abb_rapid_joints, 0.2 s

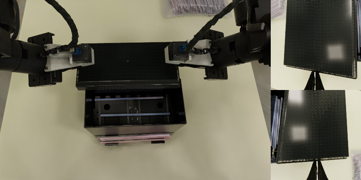R joints 7 95 86 -60 -31 -84, 357 -102 209, 24 55 -80, 96 2 29, 4. L joints 2 94 86 -64 31 92, 360 158 208, 28 -50 -82, -95 -1 -31, 4. Camera 109 35 670, 37 -4 -93, -5 -100 2
T_ROB_R: MoveAbsJ [6.6,94.7,85.6,-60.4,-31.2,-83.9], vmax, fine, tool0;
T_ROB_R: g_MoveTo 4.3;
T_ROB_L: MoveAbsJ [2.4,94.3,86.1,-64.2,30.8,91.7], vmax, fine, tool0;
T_ROB_L: g_MoveTo 4.1;

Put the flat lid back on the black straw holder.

T_ROB_R: MoveAbsJ [11.7,79.5,71.1,-54.1,-33.4,-79.4], vmax, fine, tool0;
T_ROB_R: g_MoveTo 3.5;
T_ROB_L: MoveAbsJ [4.4,80.6,73.2,-67.4,39.0,96.9], vmax, fine, tool0;
T_ROB_L: g_MoveTo 3.9;
